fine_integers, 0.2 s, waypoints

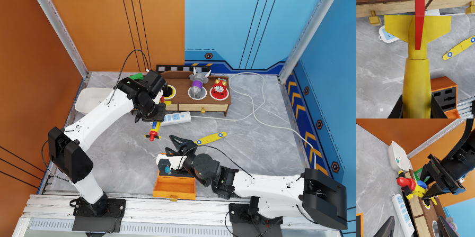R 190 27 227, 70 70 -13, 47 -31 82, 54. L 310 83 200, 21 -20 -96, -16 -97 17, 31. Camera -134 -26 905, 54 4 -84, 4 -100 -2
18966,2652,22658,14389,17602,19800,5396,31008,8252,20032,29273,-2060,3293,3093

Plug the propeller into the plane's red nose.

17775,1908,21770,11347,18779,18198,5366,30161,8407,19046,29733,-2715,2458,0
